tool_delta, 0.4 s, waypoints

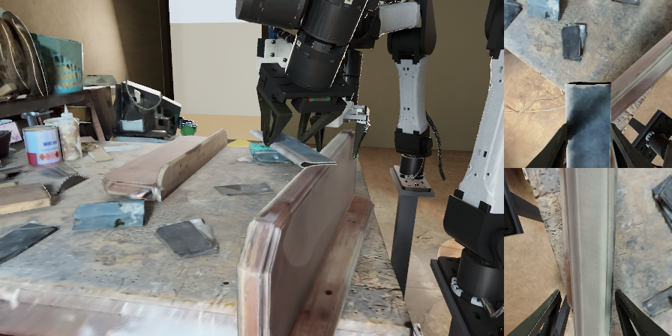R 168 185 729, -10 97 -24, -92 1 39, 66. L 46 105 496, -23 88 41, 89 3 45, 51. Camera 354, 0 29 96, 100 0 0

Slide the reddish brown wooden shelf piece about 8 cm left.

R502501498500500500501 L500501500501500500490
